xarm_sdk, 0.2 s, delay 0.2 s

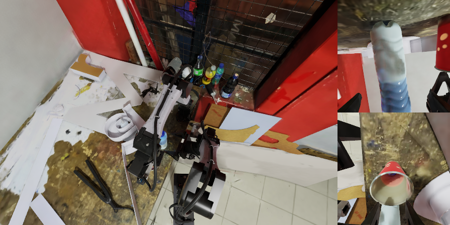R 158 95 119, 2 3 -100, 96 -27 1, 35. L 79 12 112, 89 -26 -36, 33 94 13, 92. Camera 78 230 895, 1 -44 -90, -100 -3 0
right.set_servo_cartesian([158.3, 95.0, 119.2, 179.4, -1.9, 74.1])
right.set_gripper_position(324)
left.set_servo_cartesian([79.2, 11.9, 112.1, 160.5, 67.3, 142.6])
left.set_gripper_position(847)

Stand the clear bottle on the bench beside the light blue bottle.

right.set_servo_cartesian([214.2, 29.2, 187.1, 179.4, -10.2, 42.4])
right.set_gripper_position(322)
left.set_servo_cartesian([29.7, 12.7, 130.6, 178.5, 68.0, 154.1])
left.set_gripper_position(850)
